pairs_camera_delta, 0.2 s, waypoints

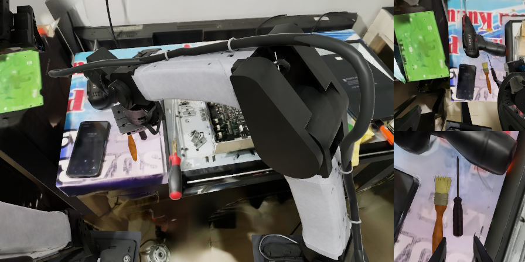R -139 -18 619, -16 23 96, 91 -35 23, 30. L -309 -135 411, -6 14 99, 99 -12 7, 92. Camera 554, -1 -58 -82

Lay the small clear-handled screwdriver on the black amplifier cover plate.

R: position x=-1 y=+5 z=+7 rotation rx=+0.2 ry=-0.2 rz=+0.1 grip=-1 | L: position x=+0 y=+0 z=+0
